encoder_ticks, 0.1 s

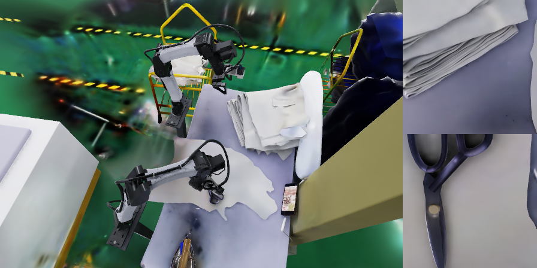R joints 43 117 103 -77 2 57, 287 -80 121, 0 -3 -100, -24 -97 3, 44. L joints 11 77 98 -84 7 11, 276 376 319, 47 -2 -88, -1 -100 2, 92. Camera 387 -390 1143, -15 48 -86, 95 31 1
2534,3383,3217,1170,2067,2693,44,2177,2924,3166,1089,2130,2169,92

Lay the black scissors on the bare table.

2541,3410,3248,1170,2056,2704,44,2177,2924,3166,1089,2130,2169,92
